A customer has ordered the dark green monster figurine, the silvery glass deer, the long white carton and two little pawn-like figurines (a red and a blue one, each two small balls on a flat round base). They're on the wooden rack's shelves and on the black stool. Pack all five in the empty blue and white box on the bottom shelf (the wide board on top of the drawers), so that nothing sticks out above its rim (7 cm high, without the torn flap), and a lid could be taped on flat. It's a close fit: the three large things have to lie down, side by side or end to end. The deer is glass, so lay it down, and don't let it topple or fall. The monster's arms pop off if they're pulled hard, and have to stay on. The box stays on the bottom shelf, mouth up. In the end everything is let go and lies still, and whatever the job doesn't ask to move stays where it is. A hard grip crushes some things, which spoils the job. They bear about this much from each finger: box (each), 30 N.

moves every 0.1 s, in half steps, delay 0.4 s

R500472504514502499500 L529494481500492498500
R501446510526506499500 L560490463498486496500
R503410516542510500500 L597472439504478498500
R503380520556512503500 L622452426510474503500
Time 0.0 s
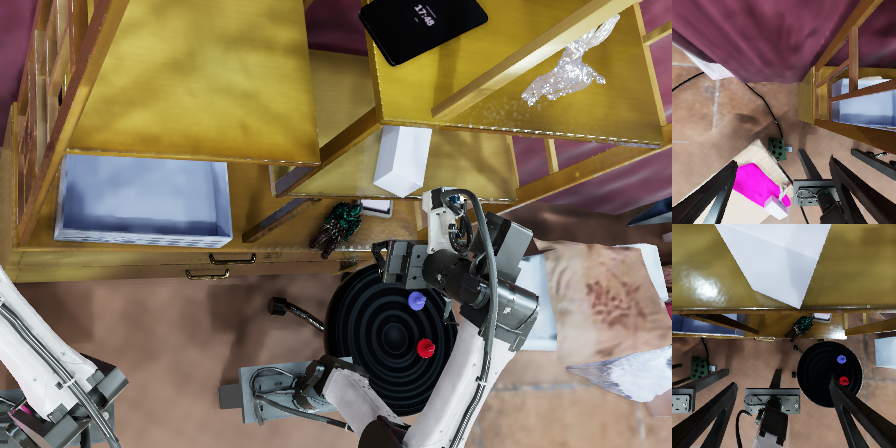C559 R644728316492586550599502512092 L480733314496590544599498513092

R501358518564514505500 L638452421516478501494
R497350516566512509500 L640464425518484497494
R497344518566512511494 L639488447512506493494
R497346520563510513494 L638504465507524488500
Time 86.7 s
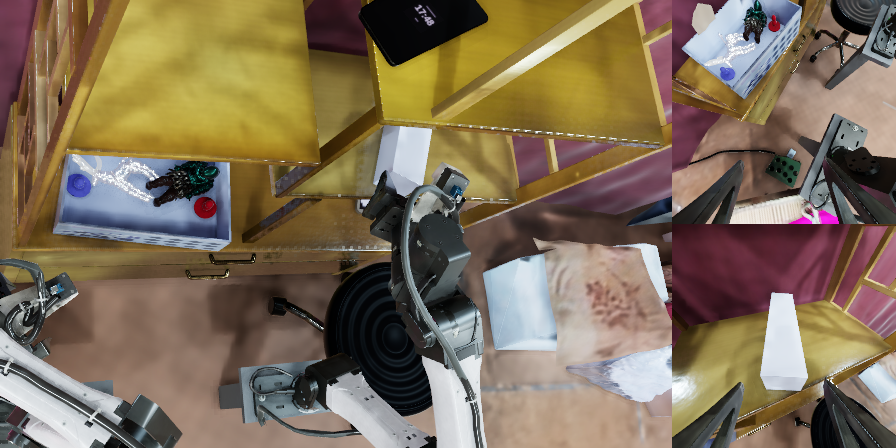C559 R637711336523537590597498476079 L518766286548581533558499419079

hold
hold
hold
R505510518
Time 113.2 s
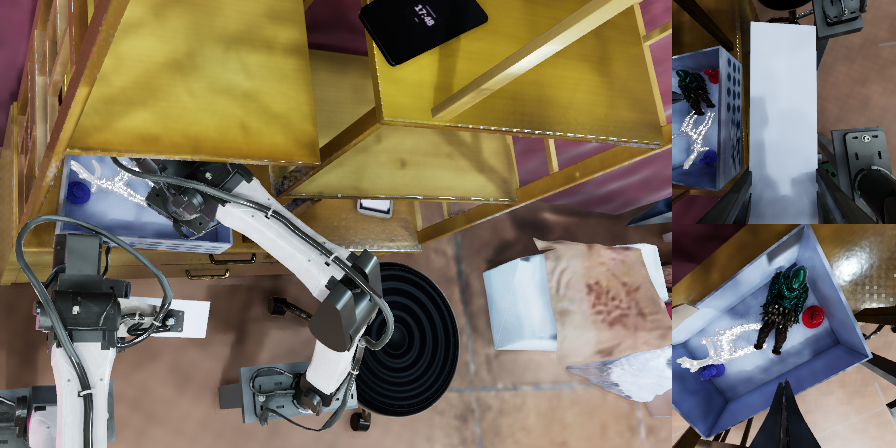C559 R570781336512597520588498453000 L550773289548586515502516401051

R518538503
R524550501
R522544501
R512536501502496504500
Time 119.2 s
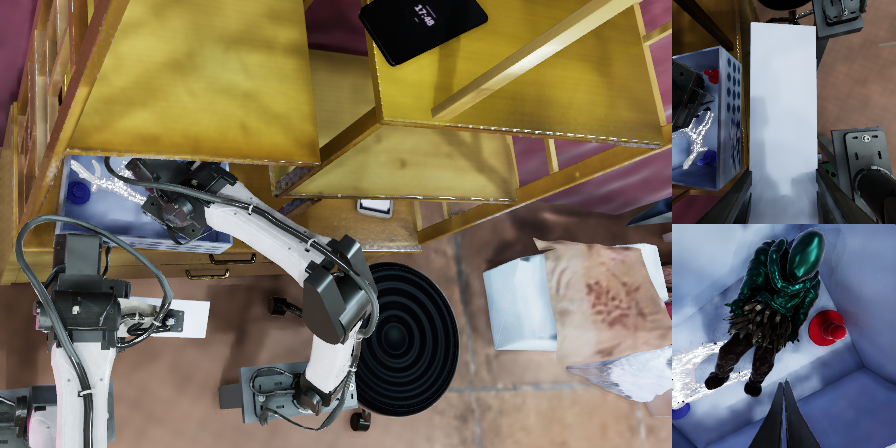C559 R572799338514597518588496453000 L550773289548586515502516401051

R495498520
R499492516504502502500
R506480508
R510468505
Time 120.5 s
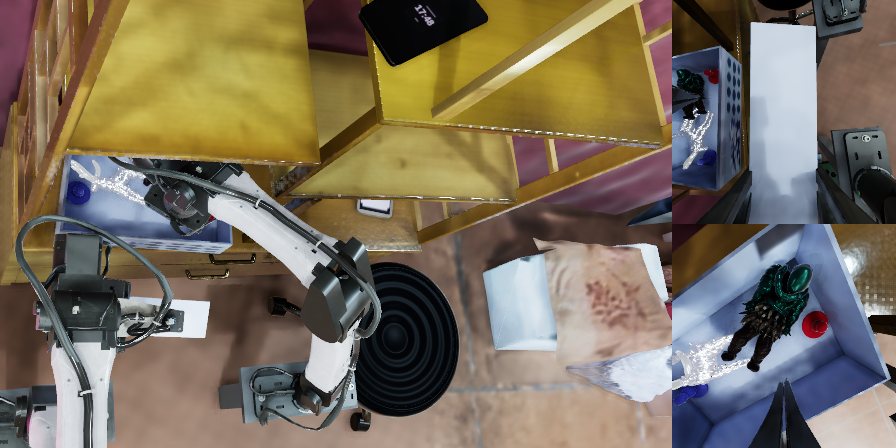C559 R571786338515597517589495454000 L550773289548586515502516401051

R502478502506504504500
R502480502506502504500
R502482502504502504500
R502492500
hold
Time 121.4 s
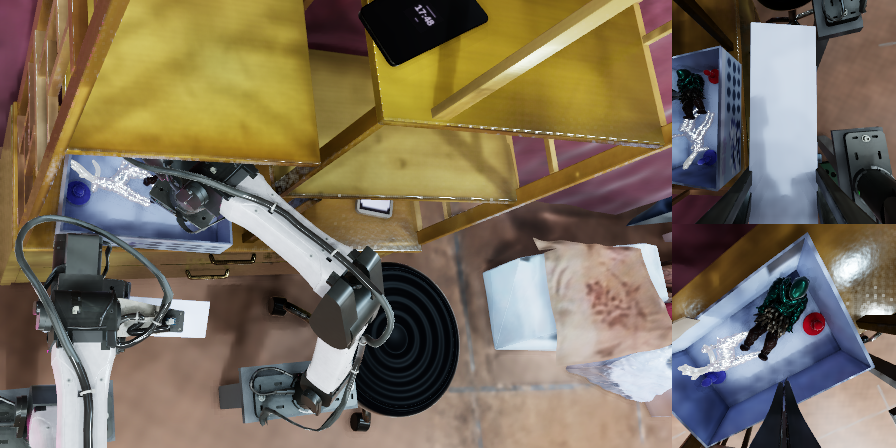C559 R571782339512597520588499453000 L550773289548586515502516401051

R502504500
R502504500
R502504500
R502504500
R502504500
R502504500
R502504500
R502504500
R502504500
R502504500
R502504498
R514520493501506490500
R529538487501514480500
R538538492509526474500
R538534496515532473500
R536526506522538471500
R535522514525542471500
R539522518524542469500
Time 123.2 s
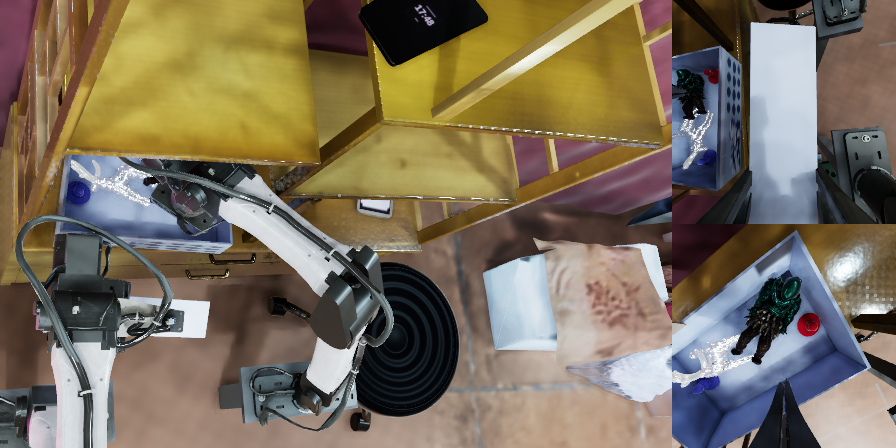C559 R574784338518596520585495448000 L550773289548586515502516401051

R539522520524542471500
R533516522523536477500
R527512521523532481500
R515504519519522489500
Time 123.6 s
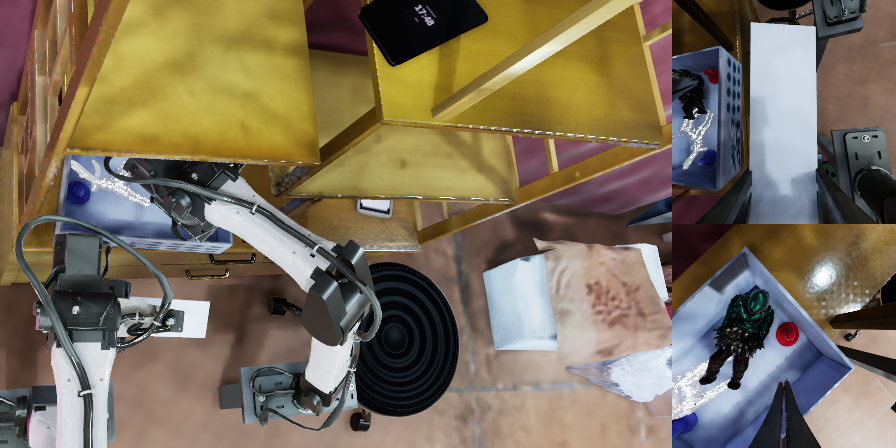C559 R581788337538590521573485433000 L550773289548586515502516401051

R503502518514512495500
R497500516510506497500
R495500512506504498500
R495502512
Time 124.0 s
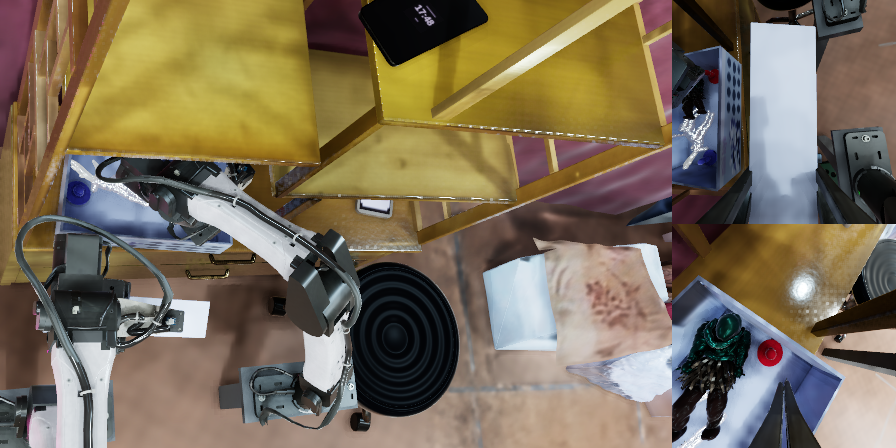C559 R586790337551583521560482422000 L550773289548586515502516401051

R495502510
R498502508
R500500504
hold
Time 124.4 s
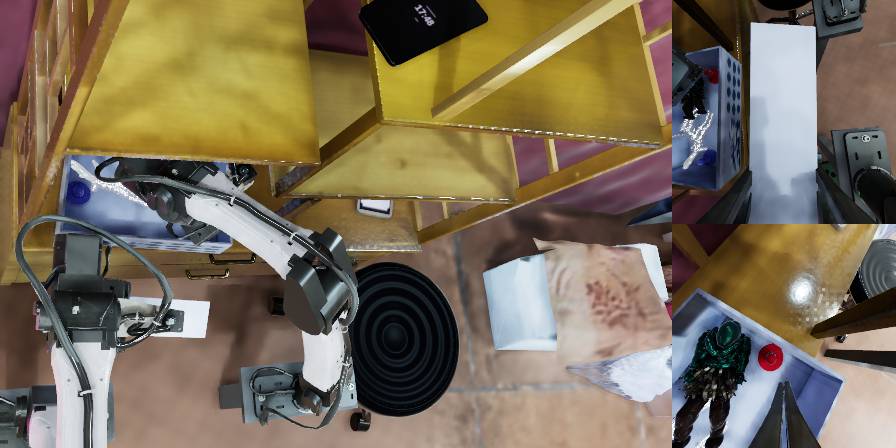C559 R586790338552583522558484420000 L550773289548586515502516401051

hold
hold
hold
R512520495
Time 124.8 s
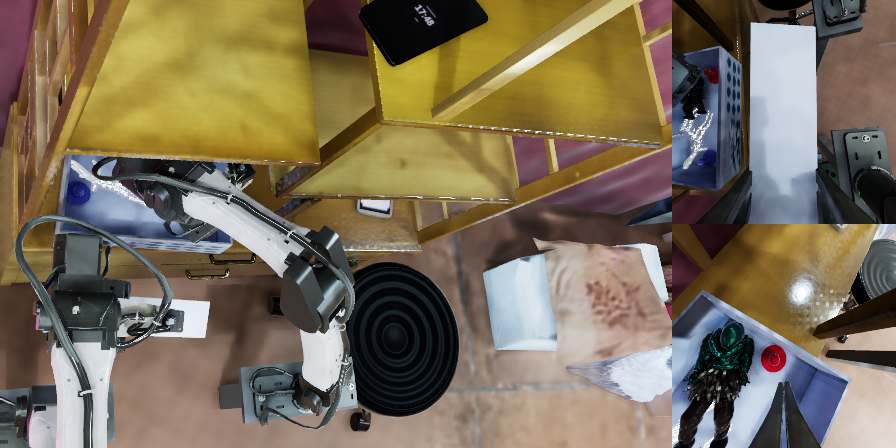C559 R586790339553582522558485420000 L550773289548586515502516401051

R523538489498500498500
R531552486
R533548488
R528542493
R526540493496500496500
R514524505496498498500
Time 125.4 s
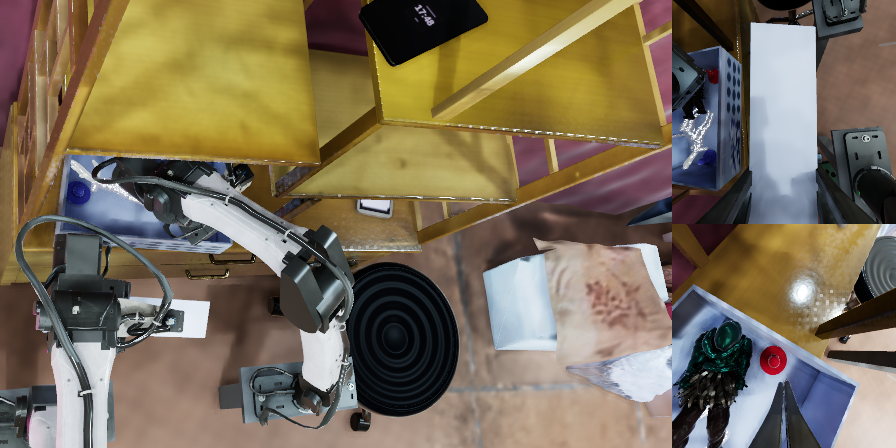C559 R588795338553582522557484420000 L550773289548586515502516401051

R503514516498498500500
R503510520
R499506526
R501502526
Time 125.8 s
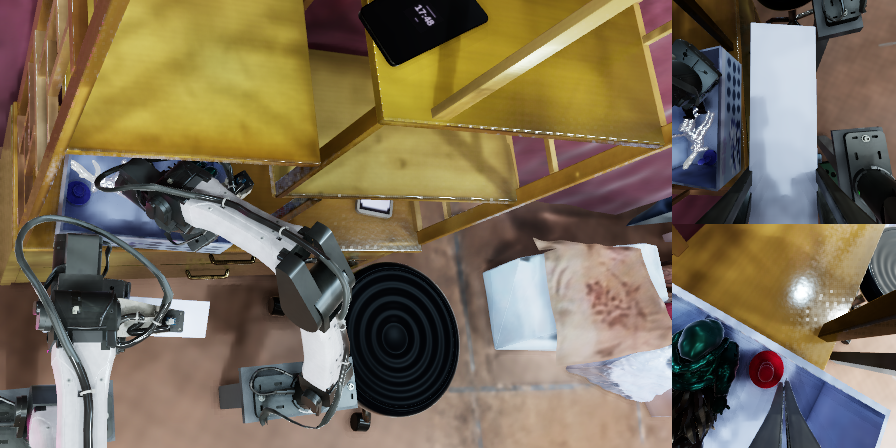C559 R589800338553581523557485419000 L550773289548586515502516401051

R501500526
R503500518
R501502514
R496486504
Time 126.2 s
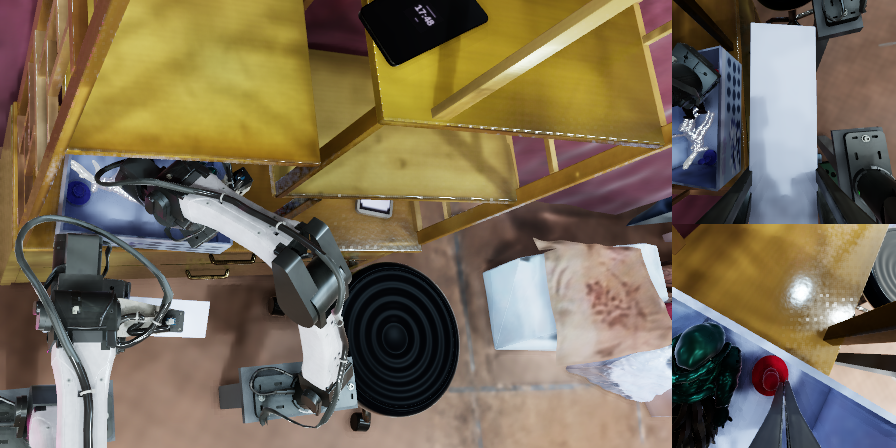C559 R589801341554581522557485419000 L550773289548586515502516401051

R490470497502498504500
R484458493
R479448489
R463432486504496508500
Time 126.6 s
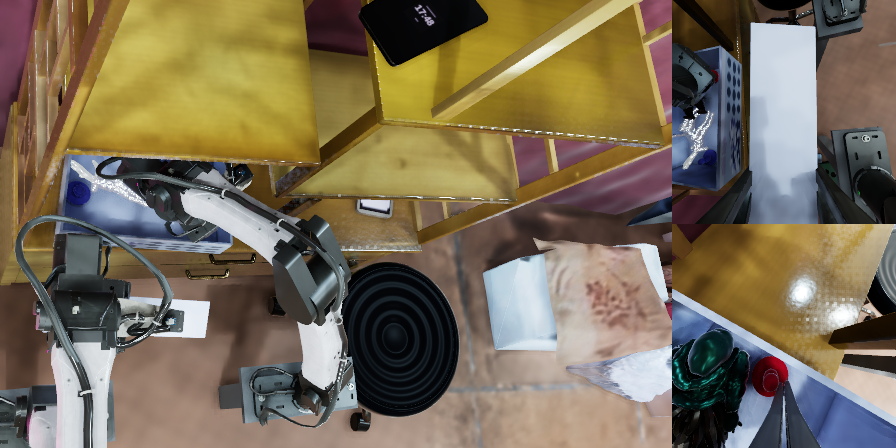C559 R589801342553582522557485419000 L550773289548586515502516401051

R451422481503494512500
R449432477501484522500
R453448476496476532500
R449446471490464540500
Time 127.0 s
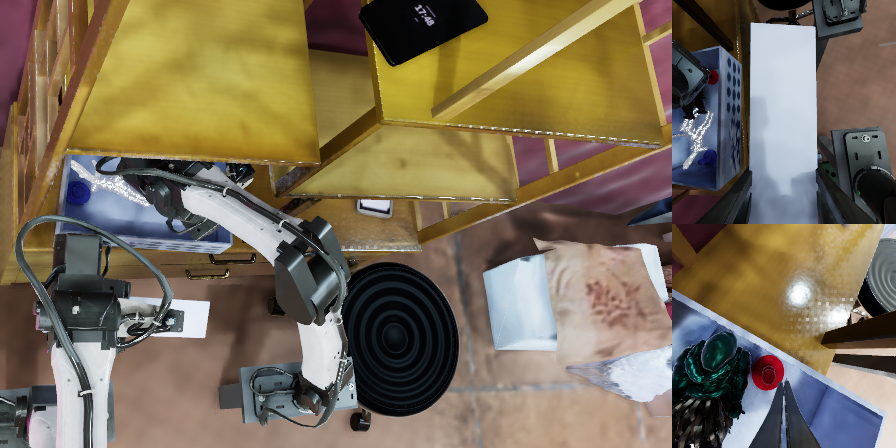C559 R588795341555581521557482420000 L550773289548586515502516401051

R446442465484454541500
R475452449479442527514
R505462434473434511508
R532472424472430497507
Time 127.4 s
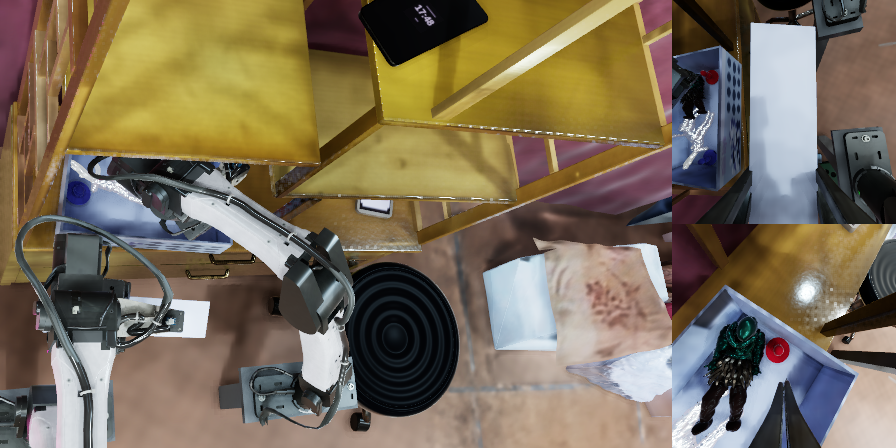C559 R581787340544586527565491424000 L550773289548586515502516401051

R540474426476428495500
R546478426478424495511
R550478426478424495508
R556480429478422497512
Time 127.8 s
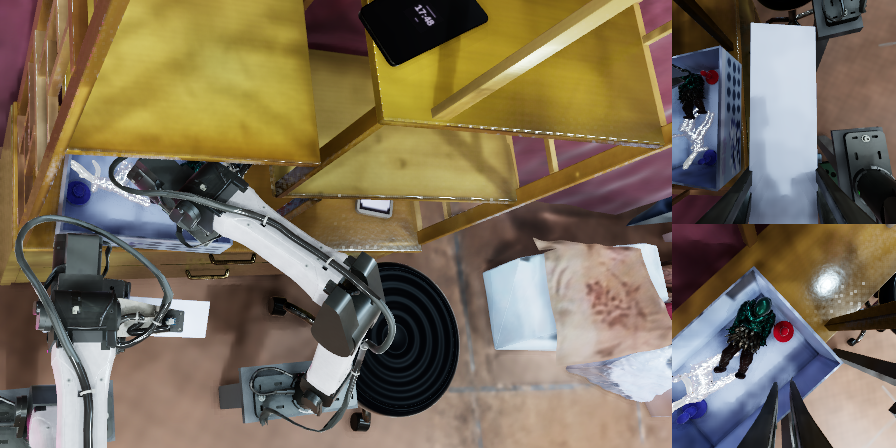C559 R581780334530591528583490445009 L550773289548586515502516401051

R560484429478422499509
R560490429480422503513
R558494429482422507509
R550498428485424513513
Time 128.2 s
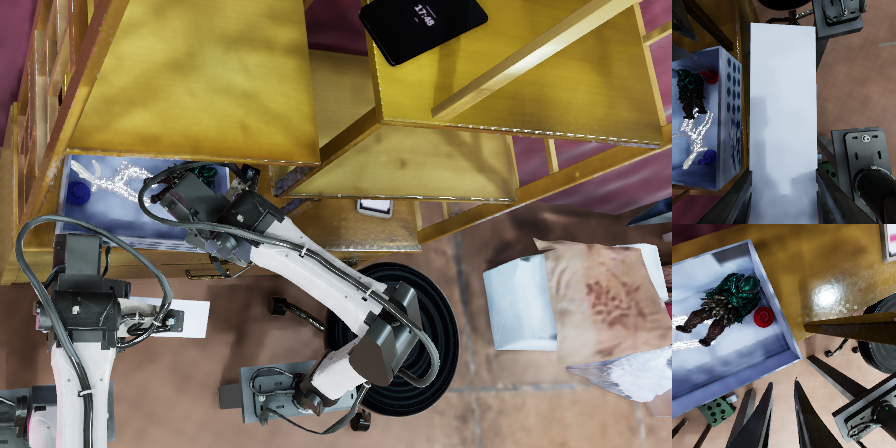C559 R590777324524593528595482476023 L550773289548586515502516401051

R540500428489424517509
R528492431501428526510
R519484437508432532507
R513474447518440537500
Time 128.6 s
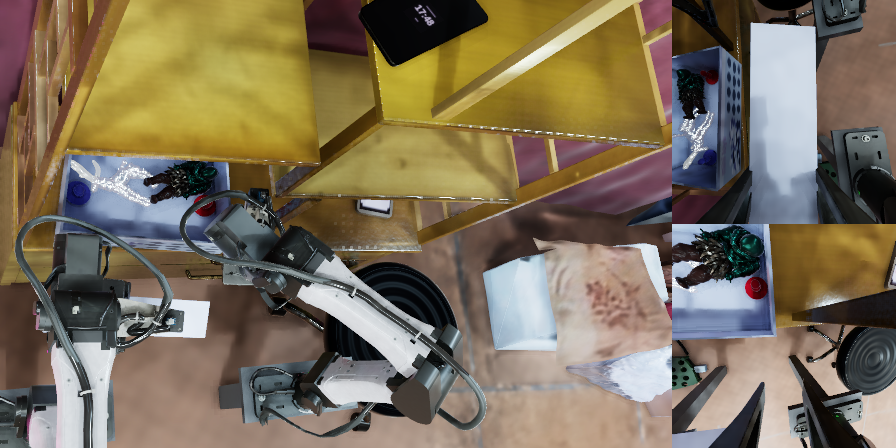C559 R601774313513595528598483512040 L550773289548586515502516401051

R506470452524444539500
R502470456530450538500 L508492534
R500470458534452536500 L518482571
R498468464537456530500 L526478609496498502500
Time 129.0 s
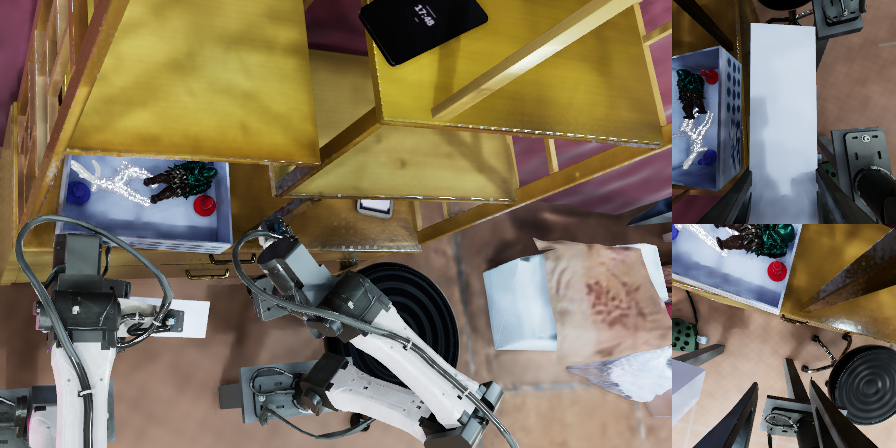C559 R606769305488593535591496541050 L550773289548586515502516401051

R496464468537460528500 L534480626492498502500
R493470472533464522500 L528490628490496503500
R493474474529468518500 L520496625492496504500
R489490479517476511500 L512504619492496506500
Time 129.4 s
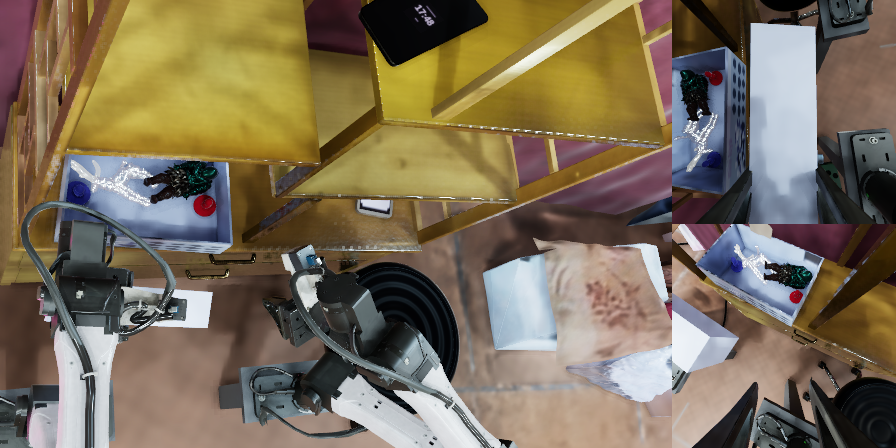C559 R608761300462578550582504558050 L552772298549586512502513401051

R487502485510480505500 L510508615492498506500
R487510489504486502500 L509508603492500506500
R487510489502488504500 L507508590492502506500
R486508491502490504500 L505502556498502506500
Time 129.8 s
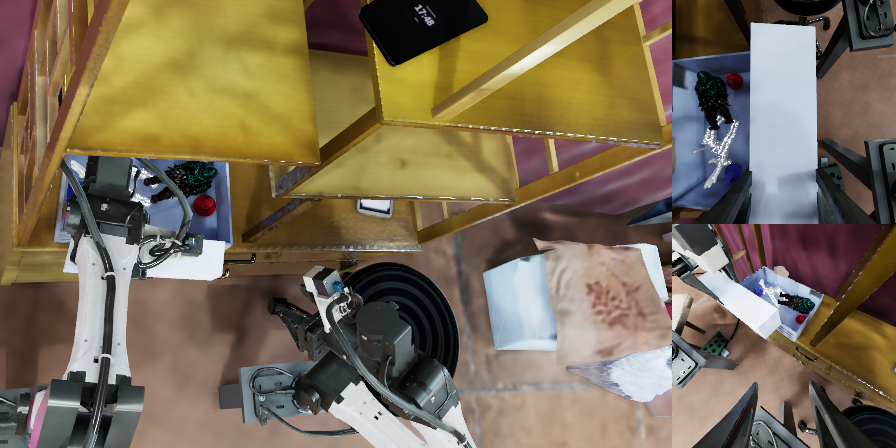C559 R610755297449564557575501566050 L555773317549587505504503400051

R488508491502490504500 L504498532502502506500
R490508492500490502500 L503492514504502504500
R492504494500492502500 L503492512506502504500
R494502496 L503496510504502504500
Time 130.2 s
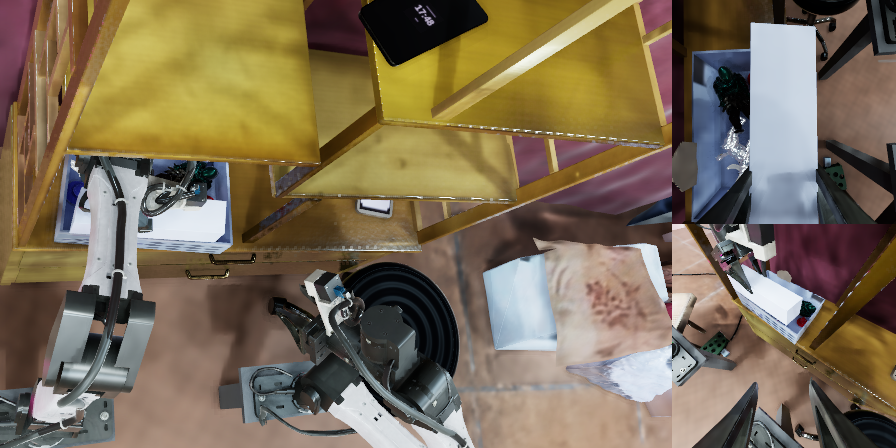C559 R609755297448563557574500568050 L556776332548588499504497400051

L503496510504502504500
L503496510
L502498506
hold
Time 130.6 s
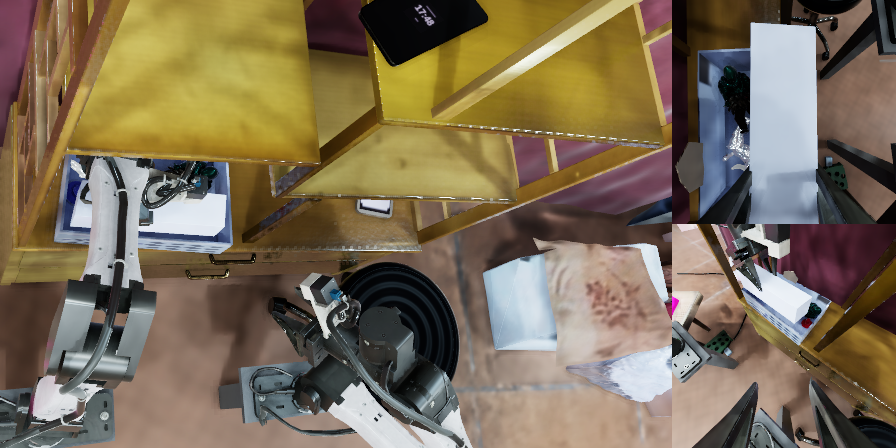C559 R608756296444563554570500571050 L556776332548588500504497400051

hold
hold
hold
hold
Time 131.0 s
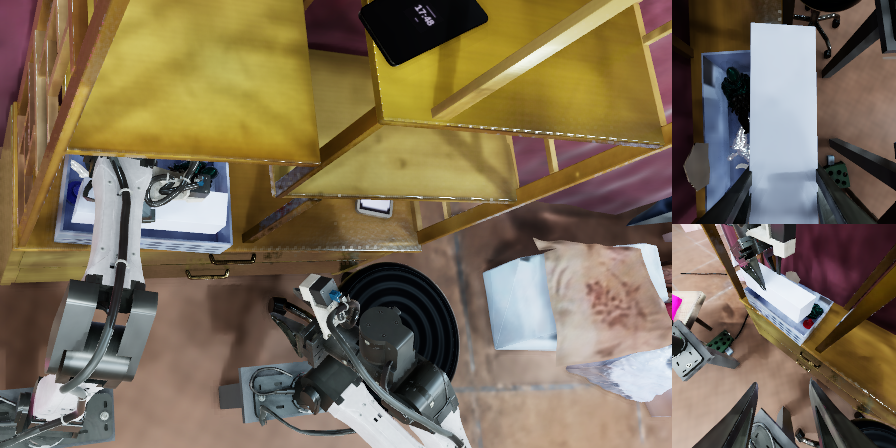C559 R608756296444563554570501572050 L556775333546589501504499400051

L502506502
L502512502498500500500
L504516502496500500500
L502518500494500500500
L502518498494500500500
L500516496
L500516494494500498500
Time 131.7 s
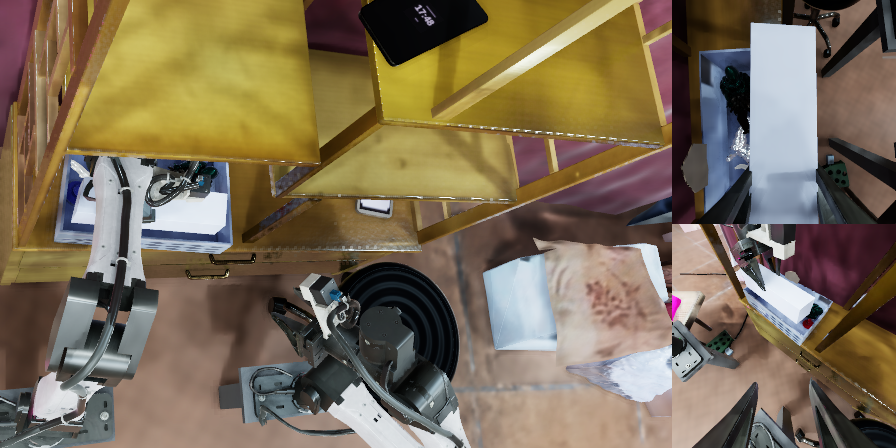C559 R608756296444563554570501571050 L556776333546589499504497400051

L501520490494500498500
L501524488492500500500
L501526486492500498500
L501528486490500497500
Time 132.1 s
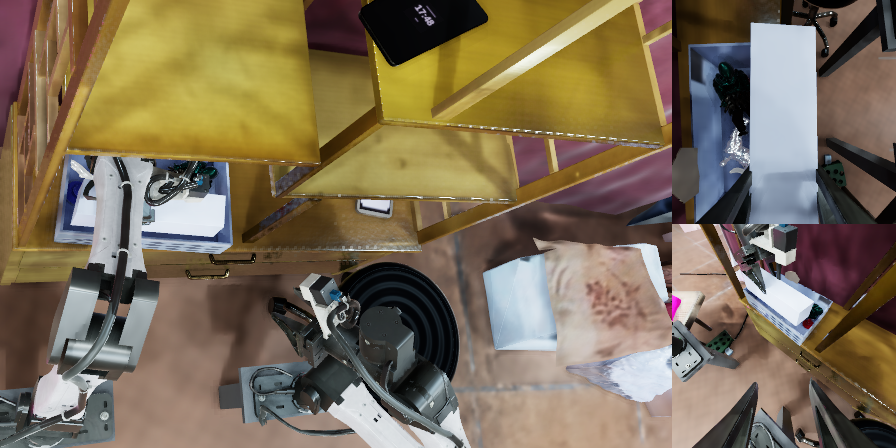C559 R608756296444563554570501571050 L556778333546589497504495400051

L501532486488500497500
L501532484488500497500
L501532484488500497500
L501528484490500497500
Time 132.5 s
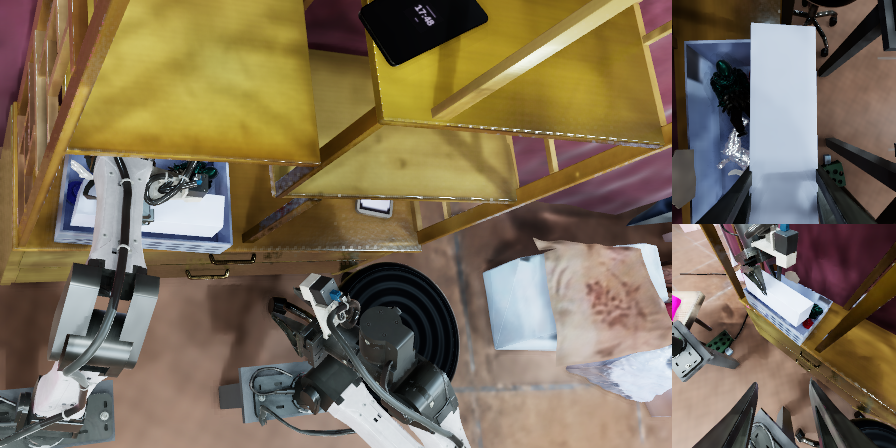C559 R608756296444563554570501571050 L556780334546589496504493400051

L501530482488500497500
L501530482488500497500
L501530480488500497500
L501530480490500497500
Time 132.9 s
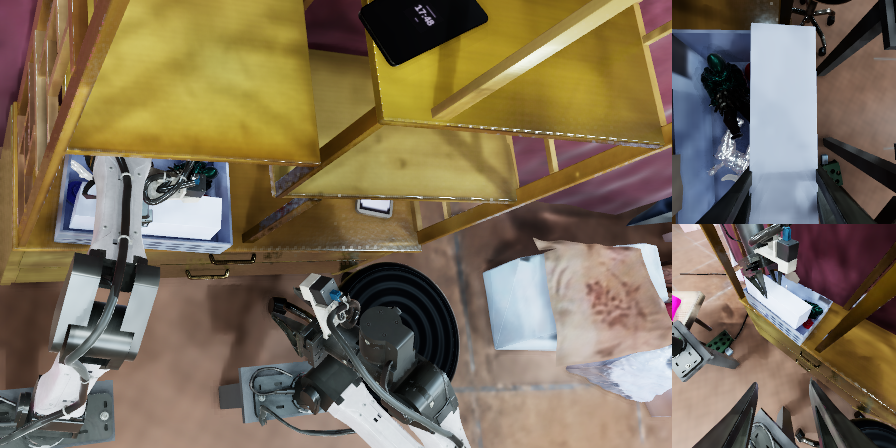C559 R608756296444563554570501571050 L556783333545589492504490401051

L501530482490500497500
L501532482490500497500
L501532482488500497500
L501532482488500495500
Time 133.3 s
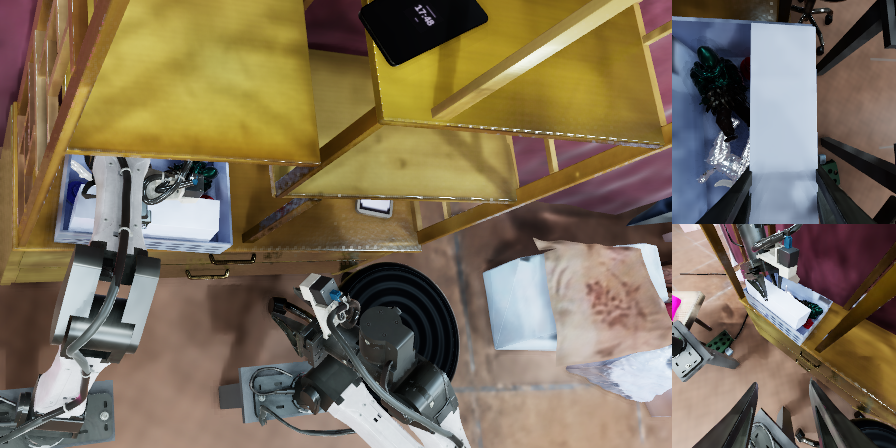C559 R608756296444563554570501571050 L556786333545589490504487401051

L501530484490500495500
L503530484492500496500
L503530484492500496500
L501526482490500495500
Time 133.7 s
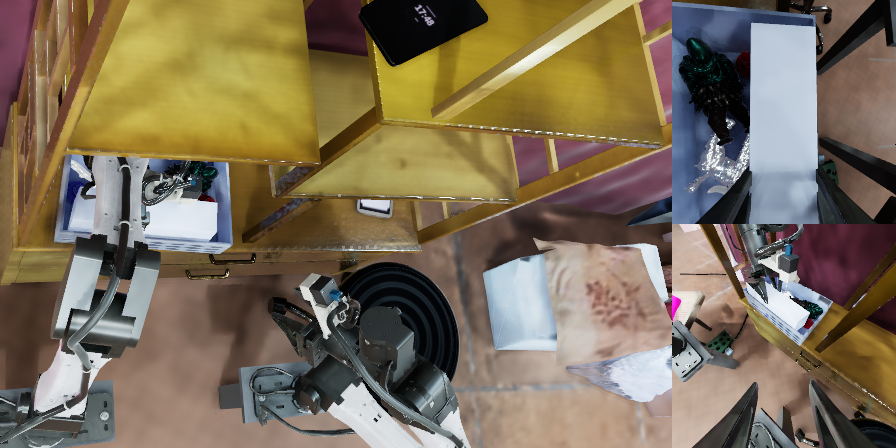C559 R608756296444563554570501571050 L556789333545588487504484401051

L503524486492500496500
L503522490496500496500
L502522494
L502522494498500496500
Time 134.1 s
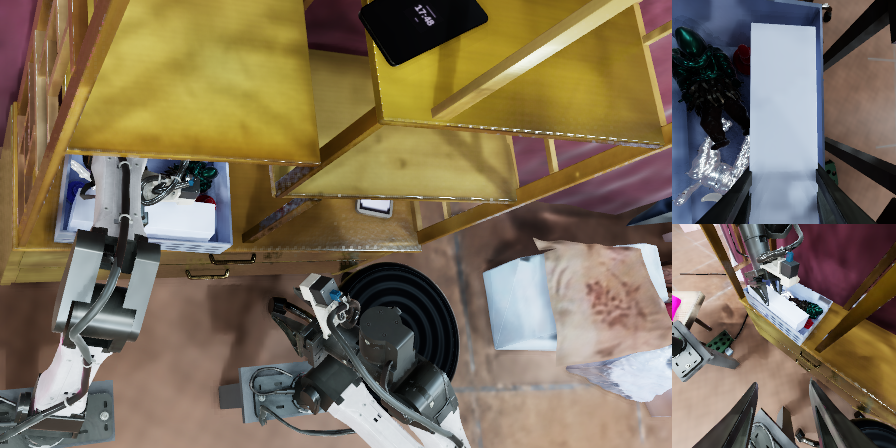C559 R608756296444563554570501571050 L556792333545588486504482402051

L503520490
L503518488496500496500
L503518488496500496500
L503518488496500496500
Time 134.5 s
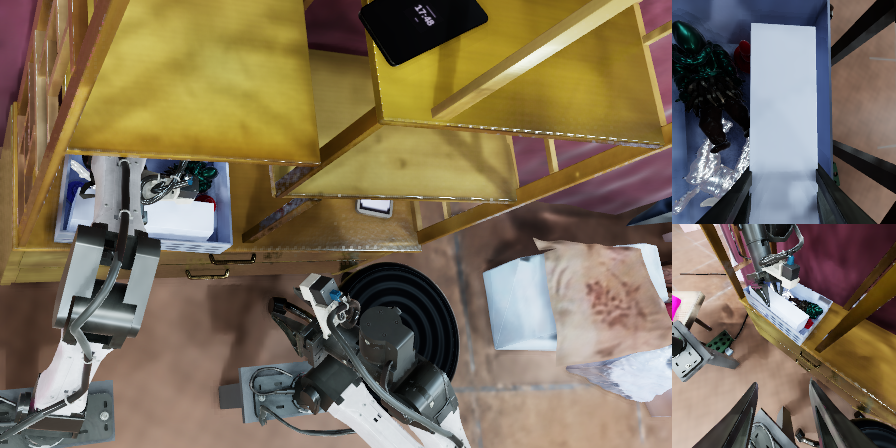C559 R608756296444563554570501571050 L556793334545588487504483401051

L503516488496500496500
L503516488496500496500
L500500500500500500500
hold
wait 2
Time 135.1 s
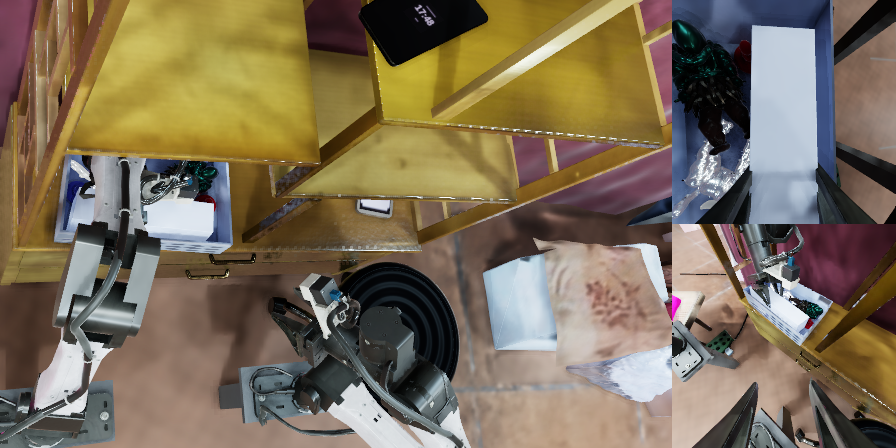C559 R608756296444563554570501571050 L557793334545588487504484401051

L500494502
L500488504504500498500
L502484508
L502478508
L501472512506500498500
L501468516510500499500
L501470514510500499500
L500476504506500496500
L500478500506500496500
L500480494504500494500
L501484488502500494500
